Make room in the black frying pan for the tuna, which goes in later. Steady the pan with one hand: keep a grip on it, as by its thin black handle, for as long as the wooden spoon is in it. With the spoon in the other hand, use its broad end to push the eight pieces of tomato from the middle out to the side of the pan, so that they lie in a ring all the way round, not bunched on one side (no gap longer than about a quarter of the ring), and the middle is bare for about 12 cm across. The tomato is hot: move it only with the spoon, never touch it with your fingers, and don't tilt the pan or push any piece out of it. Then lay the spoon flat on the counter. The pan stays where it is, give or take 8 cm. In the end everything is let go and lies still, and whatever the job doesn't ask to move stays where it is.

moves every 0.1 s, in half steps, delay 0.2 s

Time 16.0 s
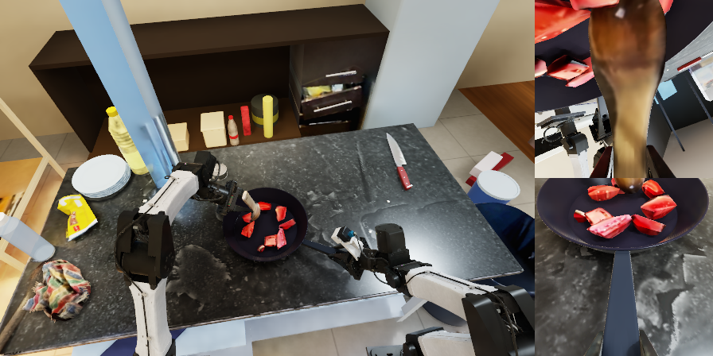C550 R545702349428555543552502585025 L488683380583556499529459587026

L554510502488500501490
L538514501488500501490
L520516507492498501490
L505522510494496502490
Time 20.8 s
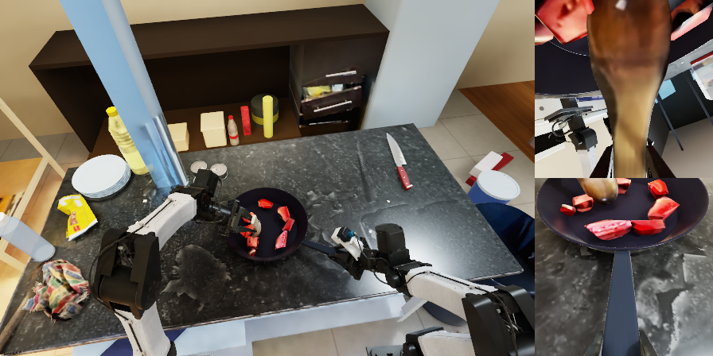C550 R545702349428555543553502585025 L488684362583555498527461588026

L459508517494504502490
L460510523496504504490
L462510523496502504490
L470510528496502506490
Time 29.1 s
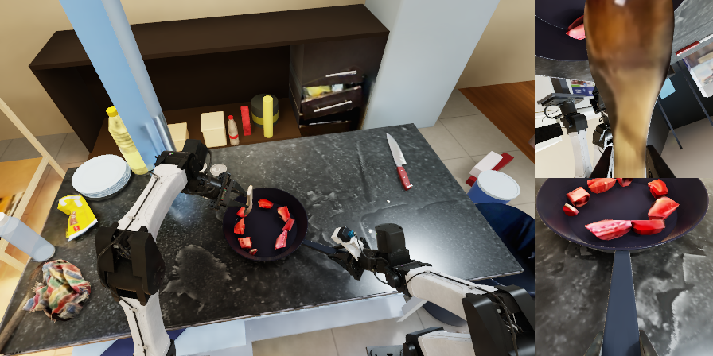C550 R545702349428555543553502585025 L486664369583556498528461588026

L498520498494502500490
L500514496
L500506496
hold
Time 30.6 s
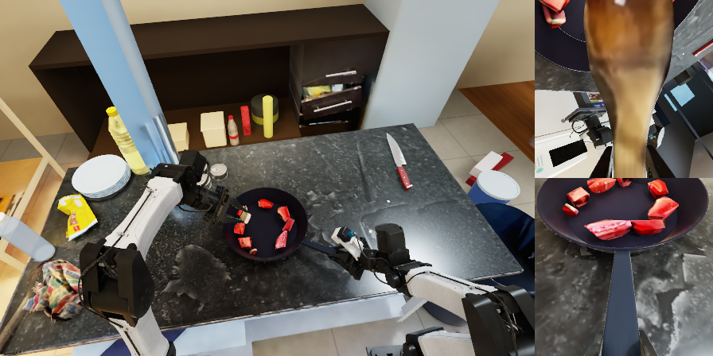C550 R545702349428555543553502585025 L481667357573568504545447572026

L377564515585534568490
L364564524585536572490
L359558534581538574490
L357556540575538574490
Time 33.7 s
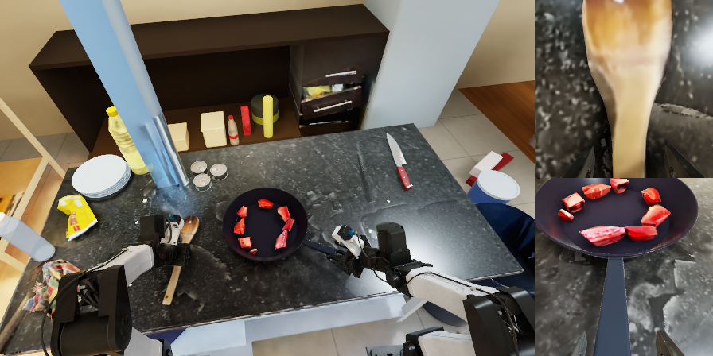C550 R545700351429552547554497584055 L428716356510590543599495489056

R499518482488496499500 L496500504
R499518484488496499500 L498500504
R508496478490496499514 L498470500502500500515
R518476475492496499514 L498440496502500500515
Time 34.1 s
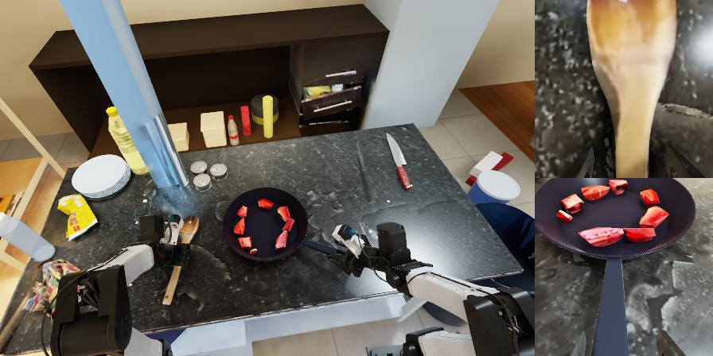C550 R545700350429553546554499584055 L427716356508590543599496490056

R532446470498498500523 L499398492502500500523
R539428465500496502516 L498358494506500500515
R535440460496494502518 L498358496506502500517
R527460458490492499510 L501384486502502500510
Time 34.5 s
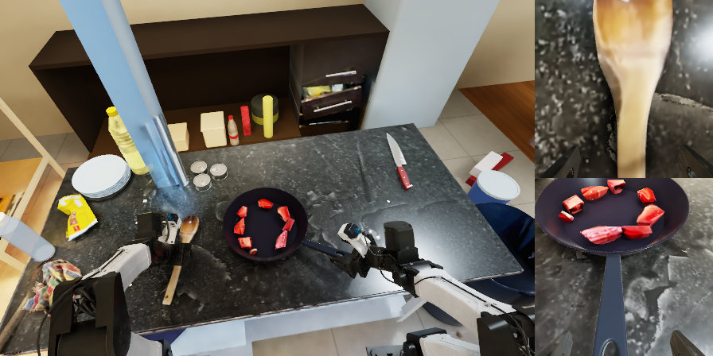C550 R551692349430553549556498583084 L426706355508590543599496491085

R511490461488490499505 L506438478494502498506
R500504466488490499500 L508472476492502497500
R494508475492492501500 L507482486
R495502486496494502500 L504478496
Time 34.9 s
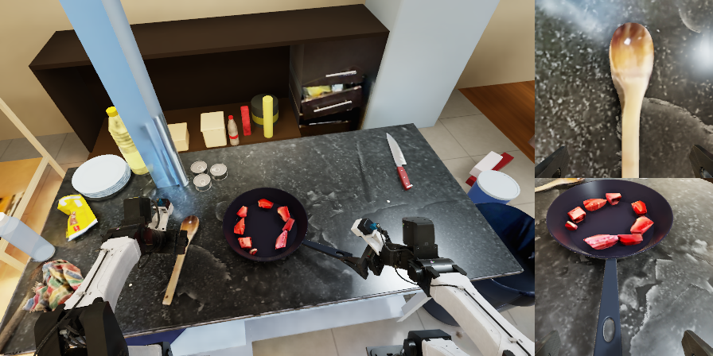C550 R555687345430554547555500583093 L426694354507590543600496491094

R495498492 L504474504506502500500
R496496494 L501472508508502501500
R496496496 L501472508508502501500
R498496498 L501478508508502501500
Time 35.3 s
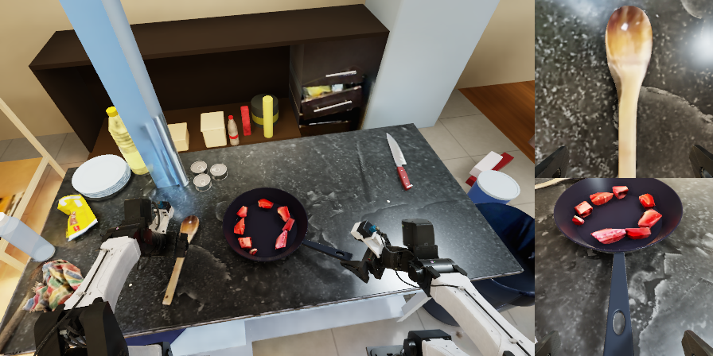C550 R554688344429555544554502584093 L426694353508591541600496491094

R498496500 L502486504
L504498500
L504500500
hold
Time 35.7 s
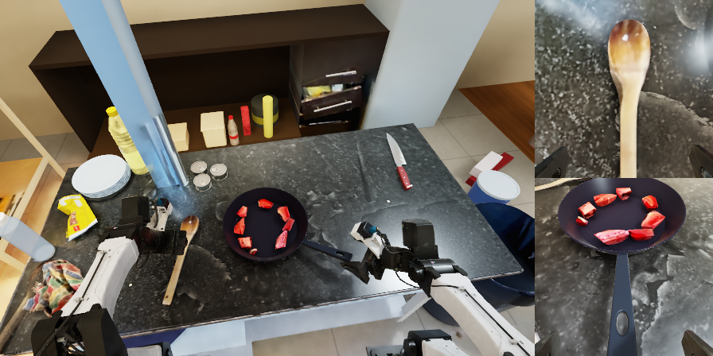C550 R554687343428554544553502585093 L426691354507589544600497491094

hold
hold
hold
hold
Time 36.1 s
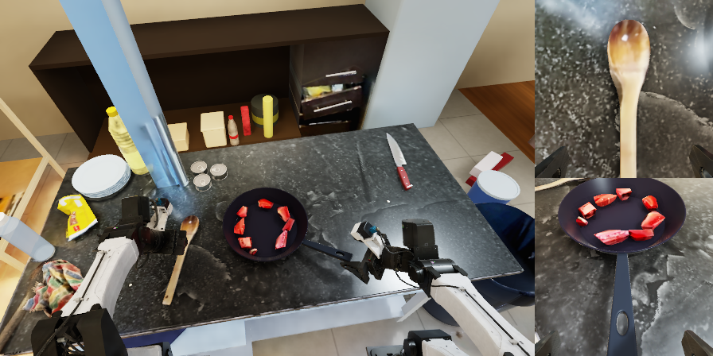C550 R554687343428554544553502585093 L426691354507589544599496491094

hold
hold
hold
hold
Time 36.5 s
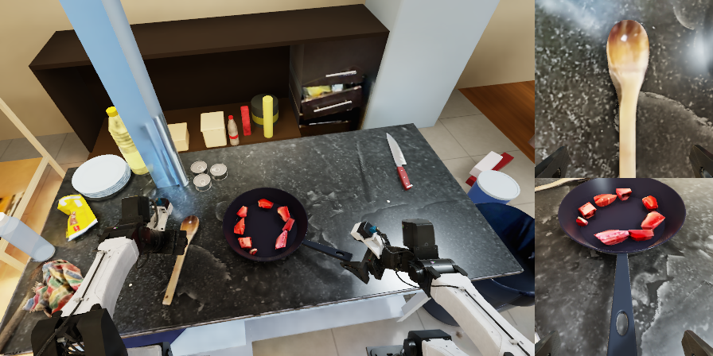C550 R554687343428554544553502585093 L426691354508589544599496491094

hold
hold
hold
hold
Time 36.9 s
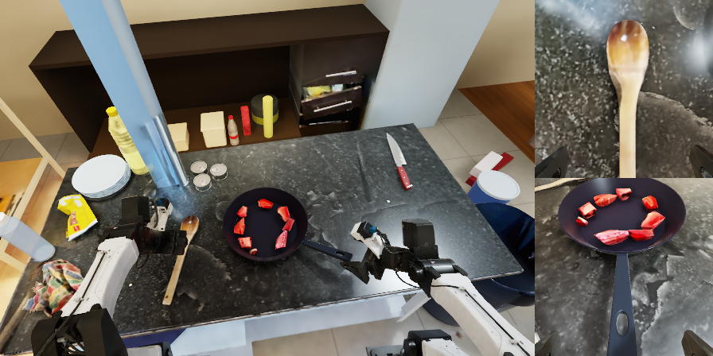C550 R554687343428554544553502585093 L426691354508589544599496491094

done
